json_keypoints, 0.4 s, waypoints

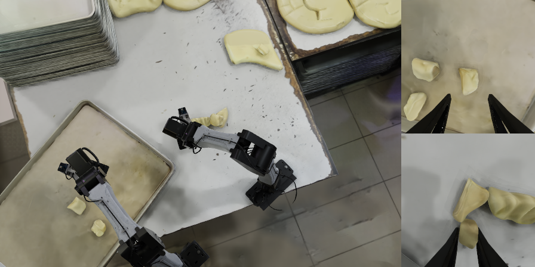R 337 -126 15, 17 -9 -98, -45 -89 1, 31. L 441 235 138, 25 15 -96, 46 -89 -2, 64. Camera 96 46 1459, 15 -15 -98, -68 -73 0
{"right": {"points": [316.0, -115.3, 132.2, 348.3, -103.5, 14.5, 325.5, -149.2, 14.7]}, "left": {"points": [410.9, 217.1, 252.7, 460.7, 197.7, 137.3, 421.7, 272.5, 138.7]}}

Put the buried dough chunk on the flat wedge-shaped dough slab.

{"right": {"points": [316.0, -115.3, 132.2, 347.3, -106.0, 14.5, 326.8, -147.0, 14.7]}, "left": {"points": [410.8, 217.2, 252.5, 460.9, 197.4, 137.1, 421.4, 273.1, 138.6]}}
